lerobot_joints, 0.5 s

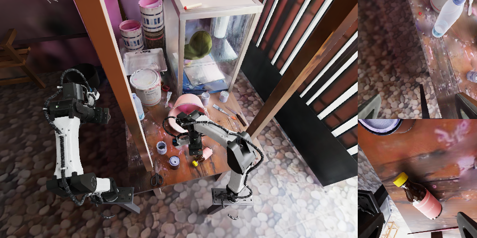R joints 42 104 85 -82 1 -50, 215 -117 109, -13 -14 -98, 99 2 -14, 94. L joints 12 78 99 -83 7 12, 281 348 304, 48 -3 -88, -3 -100 1, 94. Camera -172 -15 973, 56 -1 -83, 1 -100 2
{"right_j1.pos": 42.4, "right_j2.pos": 104.0, "right_j3.pos": 84.8, "right_j4.pos": -81.8, "right_j5.pos": 0.7, "right_j6.pos": -49.6, "right_grip.pos": 100, "left_j1.pos": 12.0, "left_j2.pos": 77.7, "left_j3.pos": 98.8, "left_j4.pos": -83.2, "left_j5.pos": 7.2, "left_j6.pos": 11.8, "left_grip.pos": 100}

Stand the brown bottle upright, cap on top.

{"right_j1.pos": 42.3, "right_j2.pos": 93.3, "right_j3.pos": 71.2, "right_j4.pos": -72.7, "right_j5.pos": 7.6, "right_j6.pos": -75.8, "right_grip.pos": 100, "left_j1.pos": 12.0, "left_j2.pos": 77.7, "left_j3.pos": 98.8, "left_j4.pos": -83.2, "left_j5.pos": 7.2, "left_j6.pos": 11.8, "left_grip.pos": 100}
